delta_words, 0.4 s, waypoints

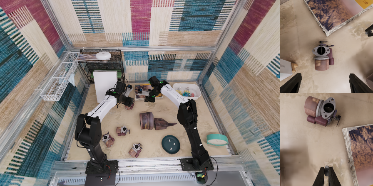R 38 797 565, -50 86 8, 11 -2 99, 7. L -105 753 534, 25 84 48, 88 1 -48, 78. Camera 895, -1 78 63, 100 1 0

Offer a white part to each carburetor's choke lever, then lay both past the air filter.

R left 82 down 67 near 35 tipnear 3 ccw 10 tipright 2 close 7 L left 39 up 24 near 86 tipnear 2 ccw 8 open 7
